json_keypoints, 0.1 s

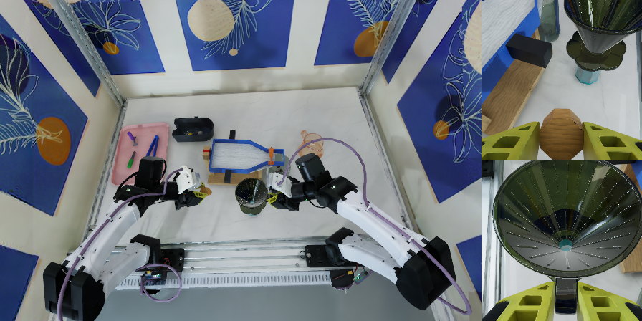R 157 -95 139, 13 75 -64, 98 -17 0, 13. L 183 126 155, 22 -81 -54, -97 -26 0, 28. Camera -177 -33 935, 52 4 -86, -1 -100 -5
{"right": {"points": [141.7, -185.7, 216.7, 141.0, -92.5, 139.4, 173.6, -98.2, 139.3]}, "left": {"points": [157.1, 222.7, 220.6, 160.2, 119.4, 155.2, 206.2, 131.6, 155.3]}}

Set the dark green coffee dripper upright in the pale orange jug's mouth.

{"right": {"points": [134.4, -196.0, 274.8, 143.4, -103.7, 198.0, 163.0, -107.7, 198.0]}, "left": {"points": [157.1, 222.7, 220.6, 165.8, 120.7, 155.4, 200.7, 130.0, 155.5]}}
